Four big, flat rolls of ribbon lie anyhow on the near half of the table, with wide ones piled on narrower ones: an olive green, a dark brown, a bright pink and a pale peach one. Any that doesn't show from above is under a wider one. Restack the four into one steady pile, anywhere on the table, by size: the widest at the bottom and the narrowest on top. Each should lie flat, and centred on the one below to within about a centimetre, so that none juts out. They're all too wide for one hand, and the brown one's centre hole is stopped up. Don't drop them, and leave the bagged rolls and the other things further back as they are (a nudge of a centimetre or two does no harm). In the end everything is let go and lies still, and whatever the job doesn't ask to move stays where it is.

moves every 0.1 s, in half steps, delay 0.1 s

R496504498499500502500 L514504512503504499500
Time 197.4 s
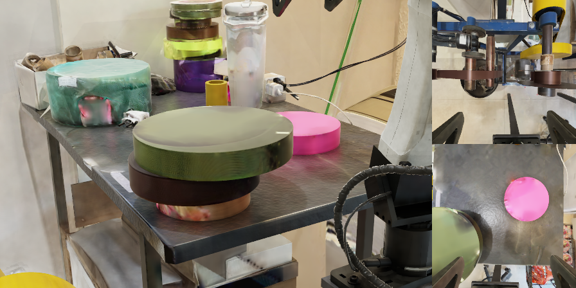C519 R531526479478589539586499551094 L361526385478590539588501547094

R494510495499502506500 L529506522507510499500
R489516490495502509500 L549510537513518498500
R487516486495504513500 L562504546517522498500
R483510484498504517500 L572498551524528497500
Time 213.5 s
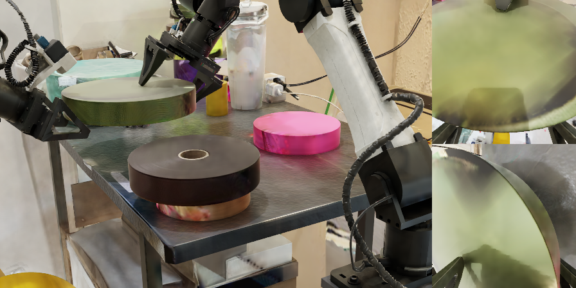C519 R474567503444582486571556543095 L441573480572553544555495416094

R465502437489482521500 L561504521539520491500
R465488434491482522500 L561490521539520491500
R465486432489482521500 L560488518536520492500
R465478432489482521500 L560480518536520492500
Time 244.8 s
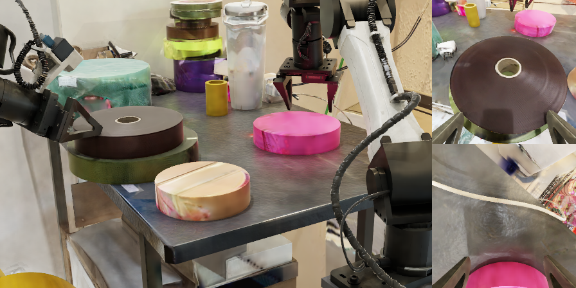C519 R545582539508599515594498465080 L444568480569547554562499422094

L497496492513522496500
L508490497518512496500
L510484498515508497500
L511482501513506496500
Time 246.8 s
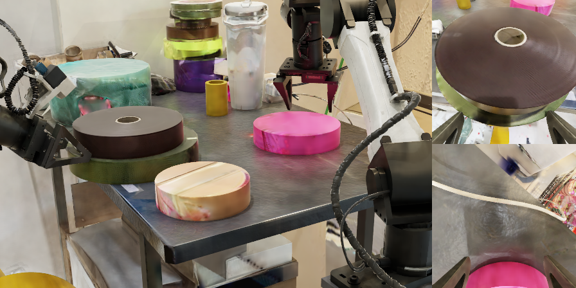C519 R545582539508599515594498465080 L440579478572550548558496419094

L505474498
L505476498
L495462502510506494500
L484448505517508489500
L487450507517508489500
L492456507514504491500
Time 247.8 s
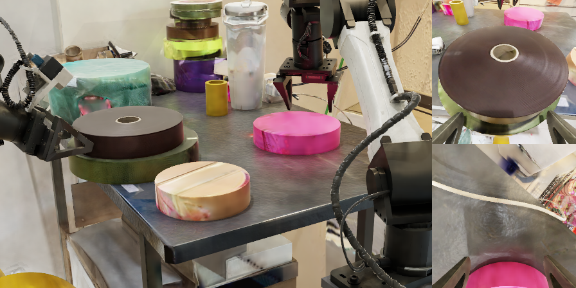C519 R545582539508599515594498465080 L443574479577543548554497416094

L502484514503488504500
L505484516503488504500
L506484514503488504500
L508486515504488505500
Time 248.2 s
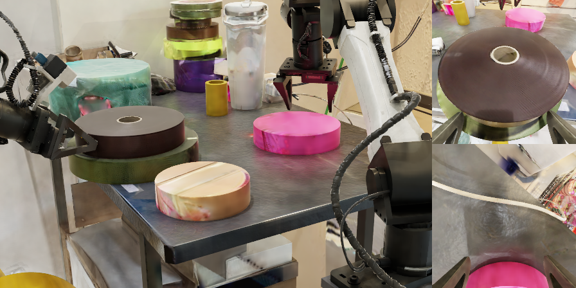C519 R545582539508599515594498465080 L444574479576543549556496417094

L507486517503486506500
L503486515503488506500
L497486514504490505500
L494488512504492505500
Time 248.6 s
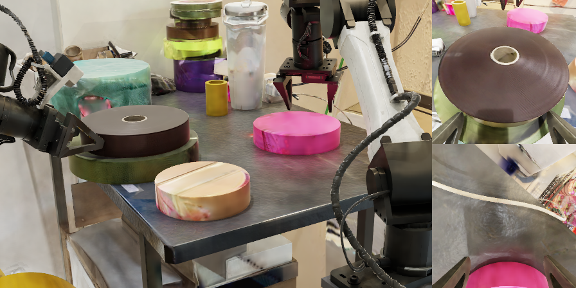C519 R545582539508599515594498465080 L446574480575544550557496418094

L492488511504492505500
L492488511504492505500
L492488511504492505500
L492488511504492505500
L490488511503494504500
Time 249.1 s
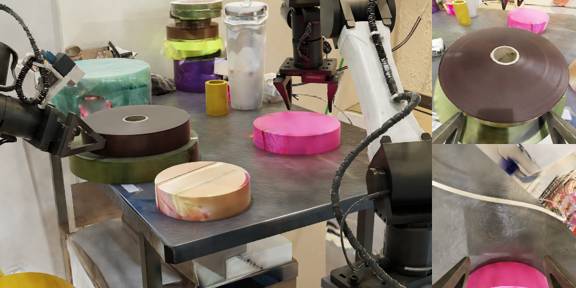C519 R545582539508599515594498465080 L446573480574544551558497419094

L491490509504494502500
L492490507
L492490507
L494492503
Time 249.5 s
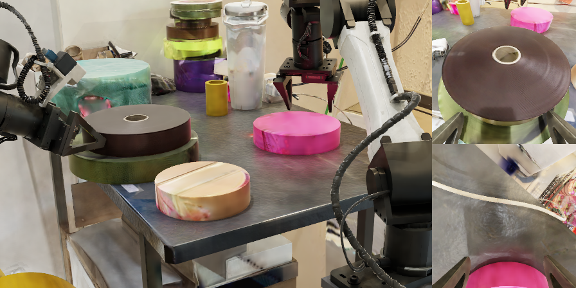C519 R545582539508599515594498465080 L446573481572545553560498420094

L496494503
L496494503
L499494502
L499494502
L502494501
L500496500
L502496501
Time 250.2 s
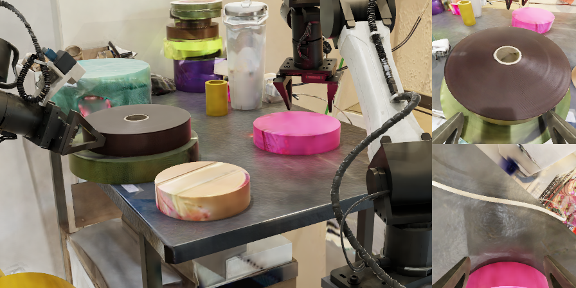C519 R545582539508599515594498465080 L446573481572545553560499420094

hold
hold
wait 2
R494512499504500500500
R489524499506500501500
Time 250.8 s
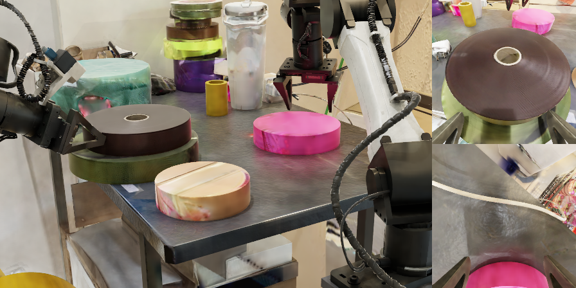C519 R545582539508599515594498465080 L446572482572544554560499420094

R489524483502500501500
R490496477504500500500
R486476470504498502500
R486478459499496502500
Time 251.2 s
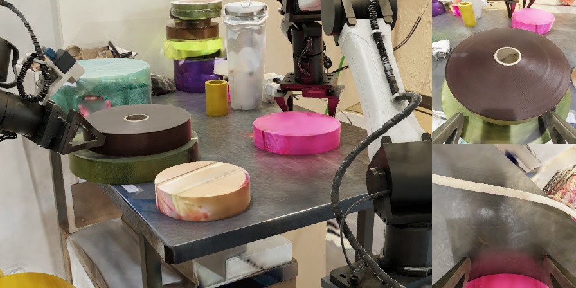C519 R545589536508599512594497465080 L446572482572544554560499420094

R480480447496492503500
R476480433493488505500
R473480414490484506500
R471480404490480506500
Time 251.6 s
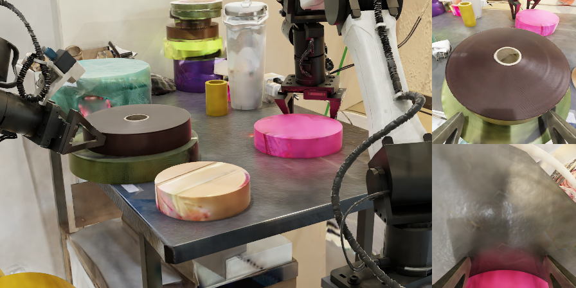C519 R544589528506599510594497466080 L446572482572544554560499420094

R476480424494482503500
R476480424494482503500
R478480421495482504500
R482482427494484503500
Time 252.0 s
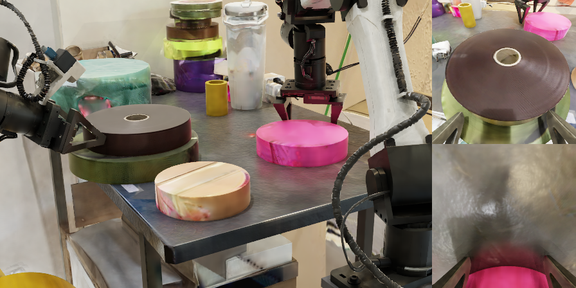C519 R542589519504600507596498471080 L446572482572544554560499420094

R481480416491482504500
R481482411491482504500
R484484419491484504500
R484486410489486503500
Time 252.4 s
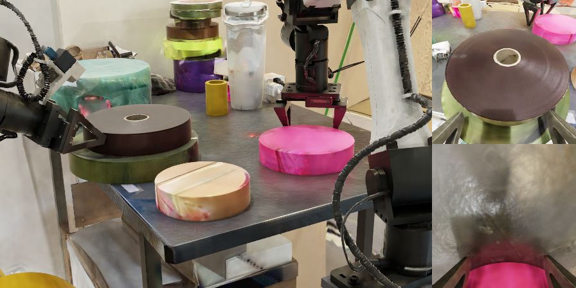C519 R541588507503600503597498477080 L446572482572544554560499420094

R486486407489488503500
R488488415487490502500
R490488407486492502500
R493488401486496502500
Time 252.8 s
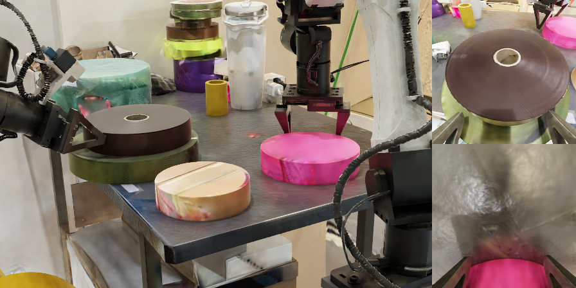C519 R540587499502600501598498480080 L446572482572544554560499420094

R496490405486498502500
R496490405484498501500
R496490412484498501500
R498492418484500501500
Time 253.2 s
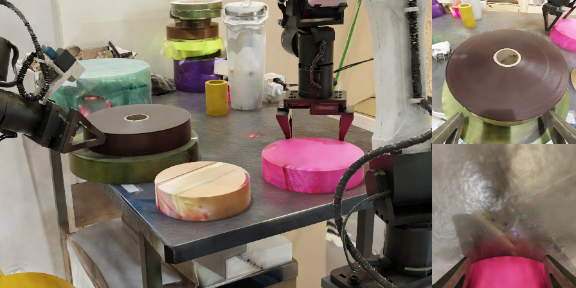C519 R539587490501600498598499481080 L446572482572544554560499420094

R497490419484500501500
R498492422484500501500
R499492429487500500500
R500490448489500499500
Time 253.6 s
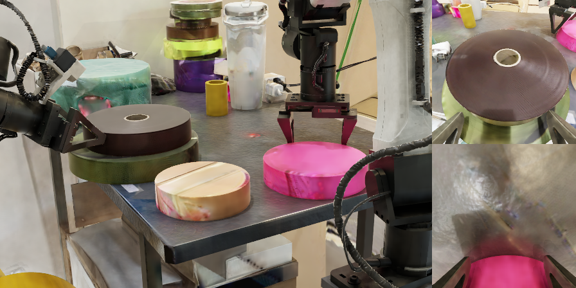C519 R540587484501600496598498481080 L446572482572544554560499420094

R500488466494500499500
R501488476
R500486482497500501500
R500486487500500500500
R501484494
R501484498502500501500
R501484498
R499484497
R498484495
R498484495
R498486495
R498486495
R498486495
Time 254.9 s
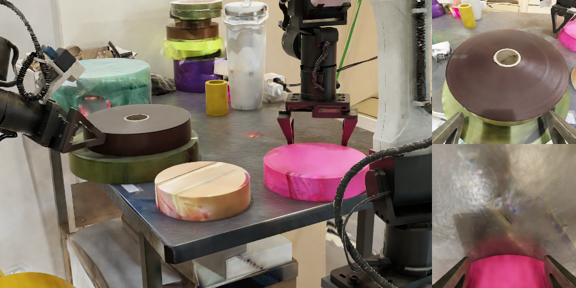C519 R539587484501600496598499481080 L446572482572544554560499420094

R501488494
R500488496
R499490497
R498494499
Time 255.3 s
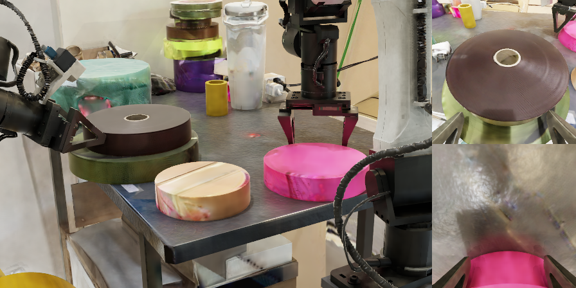C519 R539585484501600496598499481080 L446572482572544554560499420094

hold
hold
hold
R497496505503494504514 L504494488497496501500
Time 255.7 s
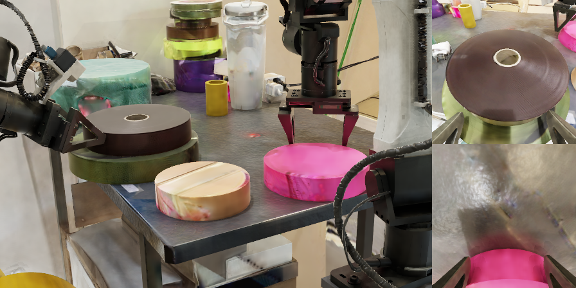C519 R539585484500600496598499481080 L446572482572544554560499420094

R493494510505488507514 L508486480496492500500
R488486519510476512508 L524468467496486500500
R486482527512470515500 L541456461496480500500
R491484527511476513500 L539466473497482501500
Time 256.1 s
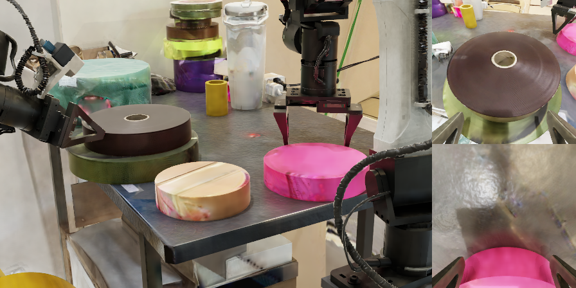C519 R538583484497600498599503489093 L448567477570545555563497422094

R490486528512474515500 L548472478500480500500
R487484529513468518500 L547484479500476500500
R487486529514470516500 L541500478497474501500
R486484531515468519500 L551494477500474500500
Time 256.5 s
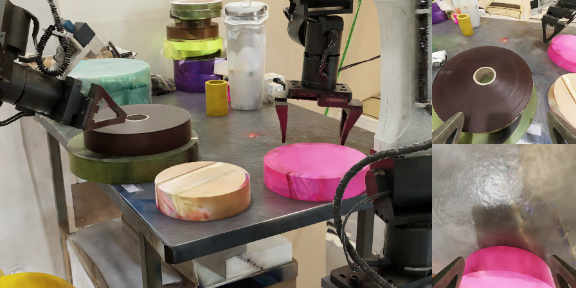C519 R537581487490599500599510502093 L458562472566546559567498426094

R487484529514464521500 L559488479502472501500
R487486529515466519500 L550486481503472499500
R487484525514464521500 L553488480504472500500
R486486518511462522500 L553494480503470499500
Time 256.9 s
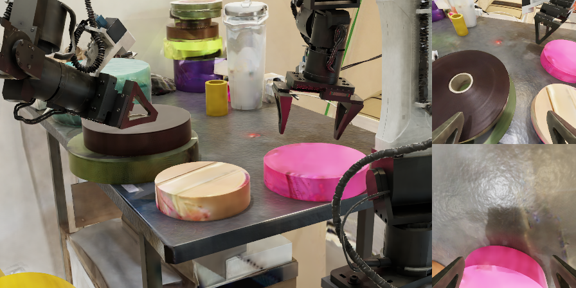C519 R536579489481598502597518517093 L470559466561547563572498431094

R487486516511464522500 L545498483503470499500
R491482509510468519500 L542506488503472499500
R492482498510468519500 L535512494503472499500
R494478495511470517500 L533514497503472499500
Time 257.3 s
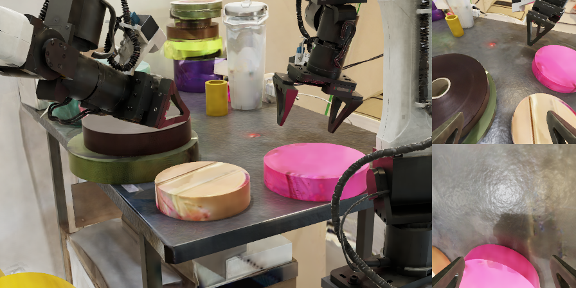C519 R535576490472596503591525532093 L480559462556548568577499437094

R496472495515470519500 L536520496502472501500
R496482487514466521500 L549528492502472501500
R499494477511462522500 L559534490501470503500
R498506470507462522500 L560540493501470503500
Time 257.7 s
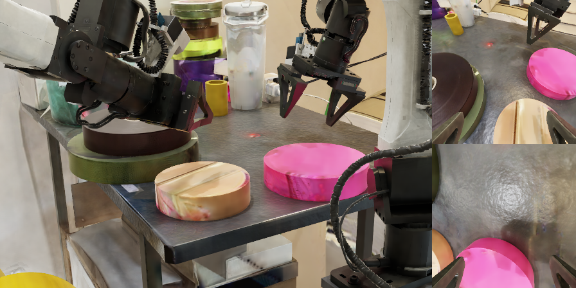C519 R535572490465594505585529544093 L488559458551548571582500442094

R499514463504462522500 L562552494500470504500
R498516461506460523500 L557576491495468506500
R498512465506462523500 L547586493493468510500
R496518464506462523500 L549592489493468510500
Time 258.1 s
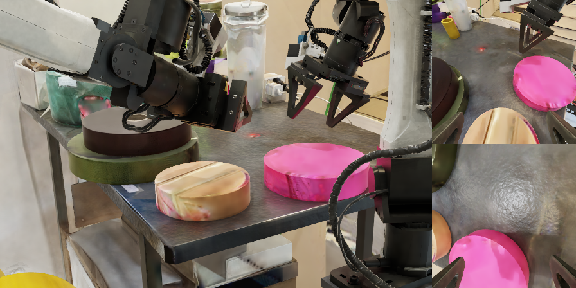C519 R537572486456590502572534560093 L502559453544547577586501449094

R496522464505460525500 L551590488495468509500
R494530463500464525500 L545586492496470507500
R496530464499464524500 L544594489496470507500
R494532463498464526500 L544602489495470509500
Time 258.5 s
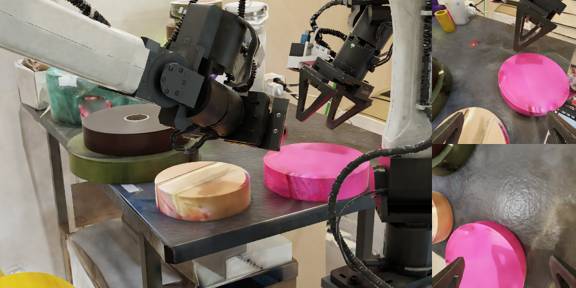C519 R538572483449586499558535573093 L513564449538547580590502457094

R495534461496468525500 L538602493497470510500
R494534461496468525500 L536614492497472510500
R494534461496468525500 L532622490497472510500
R493534462495472522500 L524618492497474510500
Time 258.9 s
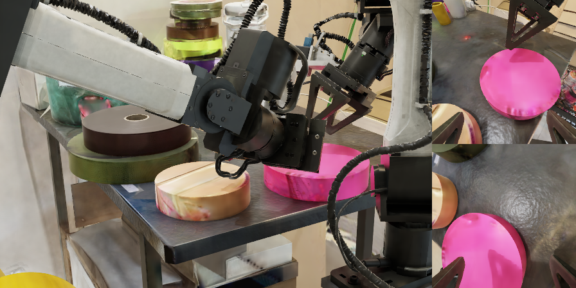C519 R538574480443582494543536583093 L523572446531547583593502464094

R494534465493476521500 L520618492497476510500
R493530467492480520500 L512610495497478510500
R493530469491484518500 L508602497497480510500
R492526471489490517500 L498592499497484510500
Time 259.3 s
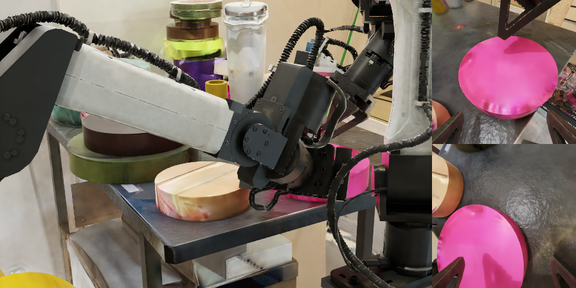C519 R539576479440579490533536587093 L528579445527547584595502468094

R492524473488494514500 L496572500500486509500
R491522477486496513500 L494556499502488505500
R492522480485498510500 L497546501503488504500
R494520481485498510500 L500544500503490504500
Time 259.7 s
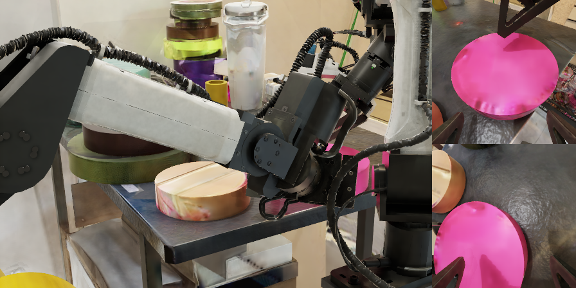C519 R539577478439578489529535589093 L530581445525547585596502471094

R493518483485500510500 L502542501504490502500
R495518484485500510500 L500546500502490501500
R494518486485500510500 L500550500501490503500
R494516486485500510500 L500550500501490503500
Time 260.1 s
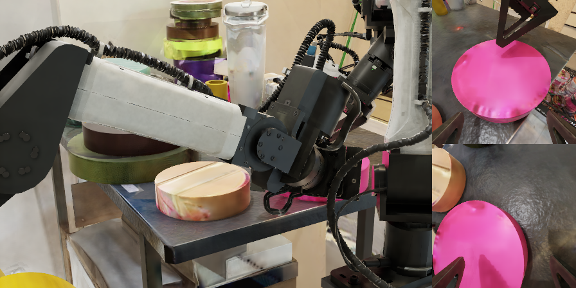C519 R539578478439578489528535589093 L531578445526545586596500471094

R494514486486500509500 L497554501503490504500
R494514486488502510500 L493562501501490507500
R494514486488502510500 L493568501498490508500
R495512488489502508500 L493568501498490508500
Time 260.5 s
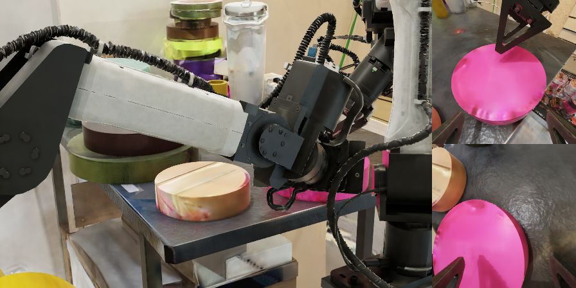C519 R539578478438577488528536589093 L532576445527543586596499471094

R495510488490500506500 L493568501498492508500
R495506488494500503500 L491564500498494508500
R498502490 L494544499500496504500
R498500495 L496518500
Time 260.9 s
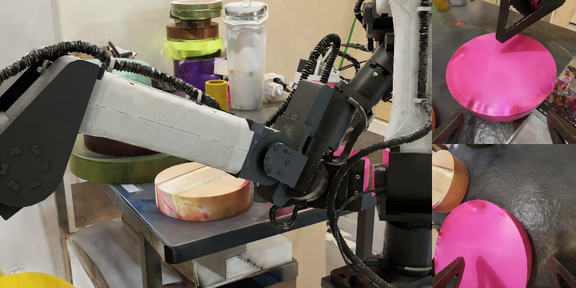C519 R539580477435575485527541587093 L531584445522545586597502474094

L497504501
hold
L499504497
hold
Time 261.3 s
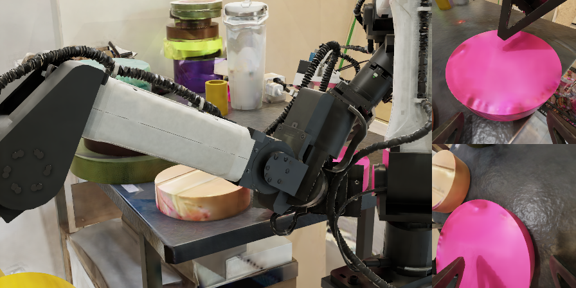C519 R538580476435575484527541587093 L531585445522544587597501475094

hold
L500496500
L502494501
L502494501
L500494500
L500494500
L500494500
L500494500
L500496500
L500494500
L500496500
L501496498
L500496500
R497504489505500498500 L497496501495502502500
R494506481509500496500 L496494503492504503500
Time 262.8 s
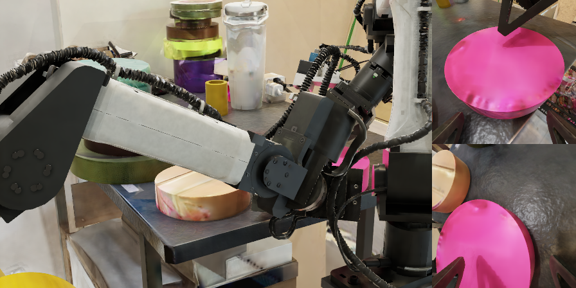C519 R538580475435574484527542587093 L531586445522544587597502475094

R492508480513500496500 L495494502489506503500
R496506495519500494500 L496490503490506502500
R496508500516500495500 L498482504491506500500
R496508503512500495500 L495480504493506501500
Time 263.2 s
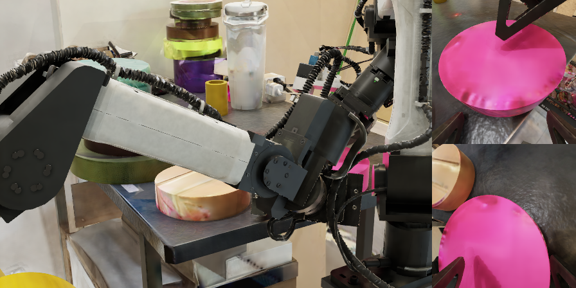C519 R538580471436576488528538588093 L531587444522547585596503473094

R494510499511500497500 L495480504493506501500
R494510495509498496500 L495480504494504499500
R491510491510498494500 L495482504494504499500
R493508492507498495500 L495480504494504499500
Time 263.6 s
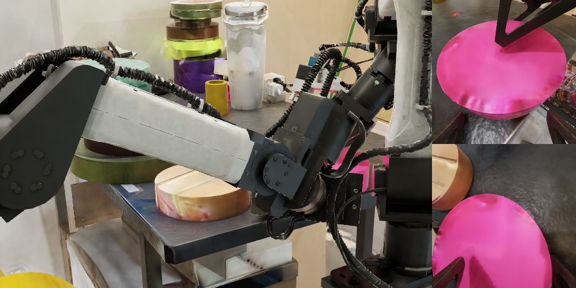C519 R537581470437577492528532590093 L531587444523548585596503473094

R495508497505498496500 L495480504494504499500
R497506501 L495482504
R497506501 L497482505
R497506501 L497484505
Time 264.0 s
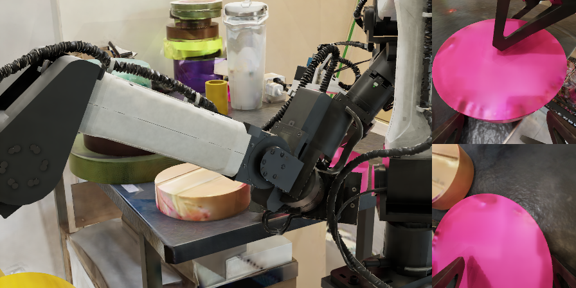C519 R537581470437578493528531591093 L530587444525551582595502470094

R497506501 L500484504
R497504501 L500484504
R499504502 L500484504
L500484504
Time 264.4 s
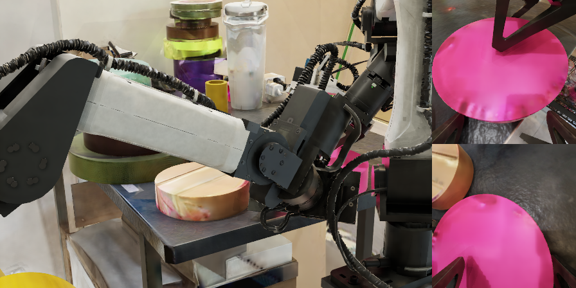C519 R536582470438578493528530591093 L530587444525552582595502469094

L503484504
L503484504
L504486502
L504486502
L504486502
L504488502
L502488501
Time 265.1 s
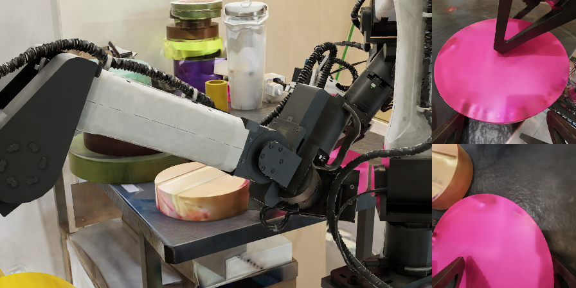C519 R536582470438578493528530591093 L530587444525552582595502470094

L502490501
L504492502
L503498499
hold
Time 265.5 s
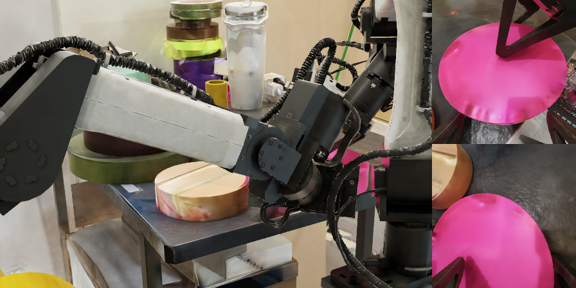C519 R536582470438579493528530591093 L530585444525551582596501471094

hold
R497500492497500501500 L503500506499502497500
R495500484 L506500510499504493500
R494502477495500502500 L507500513497506492500
R492500471493500501500 L508500515498508490500
R492498471490500502500 L508498515498508490500
R493498469487500502500 L508498515498508490500
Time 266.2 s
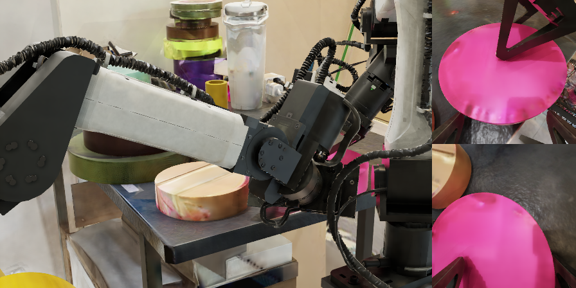C519 R536583470439579495529527592093 L530585444525551582596501470094

R492496473487500504500 L503492515501502494500
R492496473489500503500 L503488515505498496500
R492496476489500503500 L501482516506496497500
R492496476489500503500 L502484514506496497500
R492496476489500503500 L502488514506498497500
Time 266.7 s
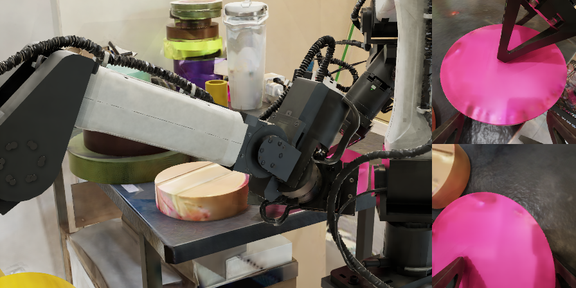C519 R537583470439579496529527592094 L530584445524551583596501471094

R492496476489498503500 L502492513505498496500
R492496476491498504500 L503496511
R492496476491498504500 L503496511
R492496476489500503500 L503496511
R491496477489500503500 L503496511
R491496477489500503500 L503496511
R491494475488498505500 L499482520506496492500
R489492474488498505500 L495468531511492488500
R489484474487500507500 L494442533513492484500
R486480475487500507500 L493424535514492482500
R486476475487500507500 L492410537516492482500
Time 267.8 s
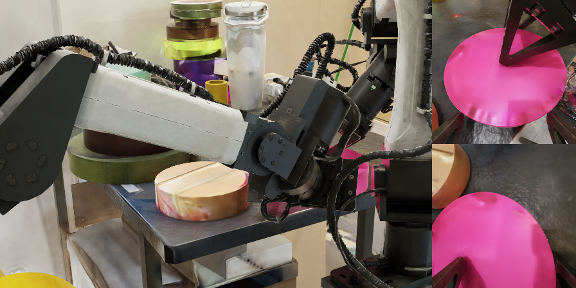C519 R537583469439579496529527592094 L530584445524550583596501472094

R486472475486500506500 L492398537517492480500
R485472476486500506500 L491394538518492478500
R483464480485500508500 L488388541518494478500
R482456484485502508500 L484382544518494478500
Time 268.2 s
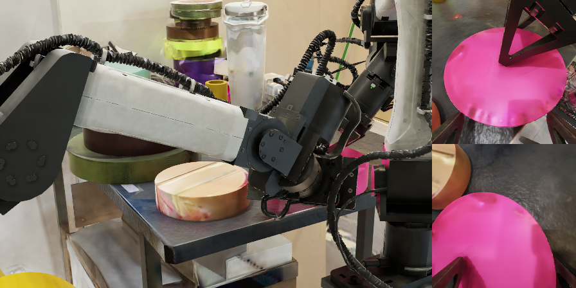C519 R536582470439579496530527592094 L530583445523550583596501472094

R480450487485504508500 L482376547518496478500
R477446488486504509500 L481374549518498478500
R481456485487504507500 L483384545517498480500
R482464482488502510500 L486392540517498480500
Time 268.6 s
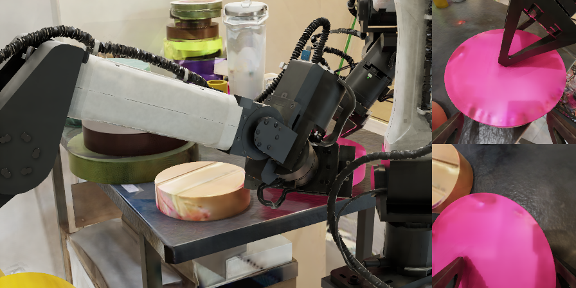C519 R535578471440580496531527591094 L528578447524550583596500472094

R484472478486502509500 L489400537517496480500
R485476476486500509500 L490402536517496480500
R485476476486500509500 L489402537517496480500
R485476476486500509500 L489404537517496480500
R485476476486500509500 L489404537517496480500
R485476476486500509500 L489404537517496480500
R480464478484502510500 L476410546515496485500
R473452479481506510500 L463416557513498489500
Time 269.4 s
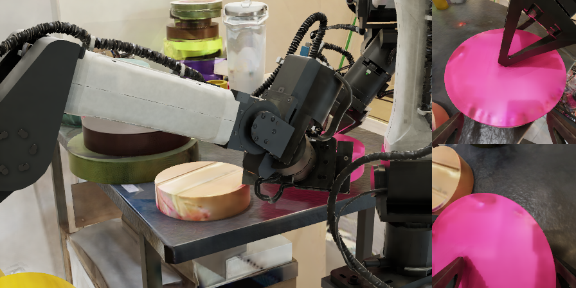C519 R535577471440580497531528591094 L528578447525550583596500471094

R463442494481510510500 L456406567515504488500
R457436505482514513500 L451400572516508486500
R445436519482516513500 L446390578520514483500
R438442528483518516500 L446386582521518482500
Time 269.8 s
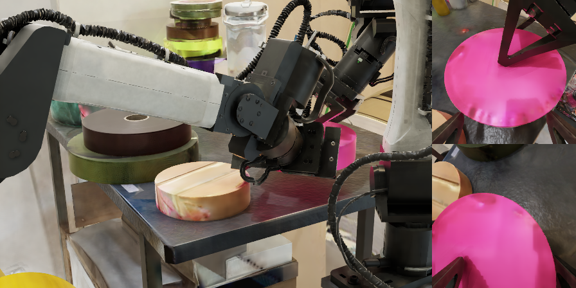C519 R531572476440580500536527589094 L523572452529550582594501467094

R447454520484514514500 L458398571522514480500
R444462520484514514500 L461404570524514481500
R443468518482512513500 L462408564524514481500
R444470516483510511500 L465410558524512481500
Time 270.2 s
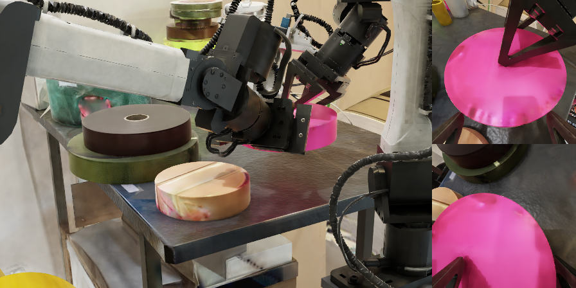C519 R527567482440580504541527587094 L517568458534551579592500461094

R445468514485508512500 L469410556525512479500
R448472509486506513500 L474412550526512480500
R452474506487504511500 L478416547526510480500
R453476503489502512500 L482418543526508480500
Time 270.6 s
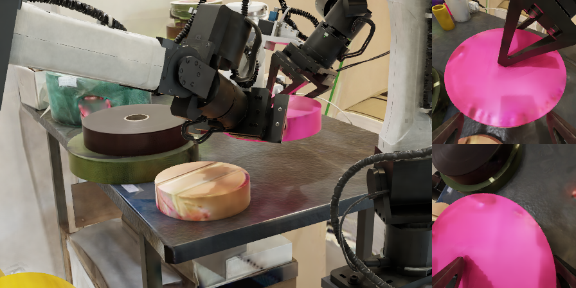C519 R521565486441580507546527584094 L511565463538551577590499456094

R460478499489500512500 L489418537526506480500
R459478497490498515500 L490418536526506480500
R459478497490498515500 L490418536525506482500
R454476496490496515500 L488418536526504480500
